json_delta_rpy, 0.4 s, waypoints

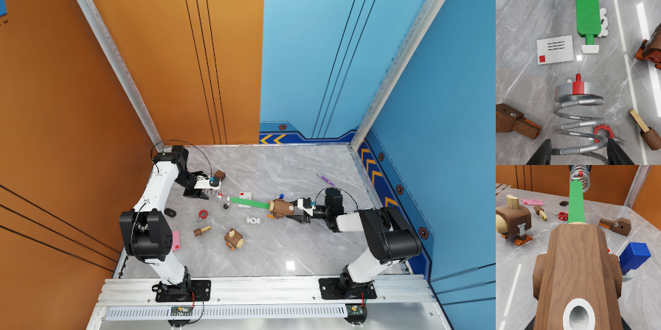R 280 -115 91, 20 96 -20, 97 -16 18, 52. L 326 225 173, 5 -49 -87, -98 15 -14, 47. Camera -113 53 892, 63 0 -78, -1 -100 -2

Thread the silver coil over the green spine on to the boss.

{"right": {"position": {"x": 0.1, "y": 0.0, "z": 0.1}, "grip": 0.13}, "left": {"position": {"x": -11.6, "y": -4.3, "z": 22.2}, "rotation": {"roll": -1.8, "pitch": -2.3, "yaw": -0.3}, "grip": 0.03}}
